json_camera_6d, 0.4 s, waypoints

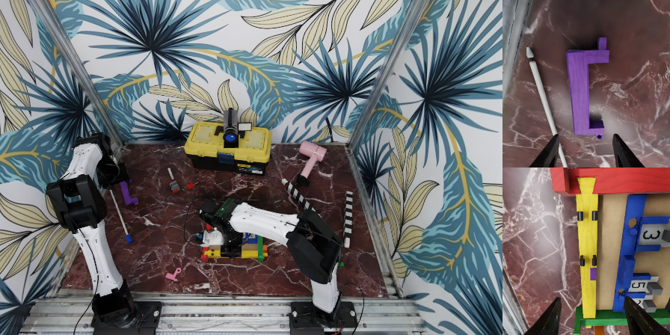R -62 274 833, -1 62 78, 1 -78 62, 58. L -524 73 981, -1 59 81, 88 -37 29, 50. Camera 898, 2 -62 -79
{"right": {"position": [-0.062, 0.274, 0.833], "rotation": [-1.000, -0.015, -0.001, 0.011, -0.784, 0.620], "gripper": 0.058}, "left": {"position": [-0.524, 0.073, 0.981], "rotation": [-0.467, -0.717, 0.518, 0.884, -0.369, 0.286], "gripper": 0.050}}

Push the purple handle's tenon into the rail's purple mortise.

{"right": {"position": [-0.063, 0.274, 0.833], "rotation": [-1.000, -0.017, -0.003, 0.012, -0.784, 0.621], "gripper": 0.058}, "left": {"position": [-0.525, 0.095, 0.999], "rotation": [-0.470, -0.698, 0.540, 0.883, -0.362, 0.301], "gripper": 0.050}}
